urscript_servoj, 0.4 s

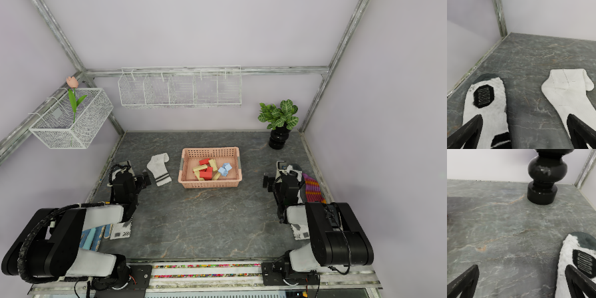R joints -1 89 19 48 1 -2, 380 -316 74, 92 -4 -39, -2 -100 4, 94. L joints -2 87 23 40 -21 -6, 381 351 89, 86 33 -39, 33 -94 -6, 94. Camera -50 -63 790, 64 -1 -77, -2 -100 0
servoj([-0.0186, 1.5570, 0.3332, 0.8305, 0.0164, -0.0333]) # right
rq_move(0) # right
servoj([-0.0366, 1.5235, 0.4038, 0.6970, -0.3658, -0.1032]) # left
rq_move(0) # left

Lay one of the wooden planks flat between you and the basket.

servoj([0.0322, 1.4683, 0.4620, 0.5494, 0.0203, -0.0232]) # right
rq_move(121) # right
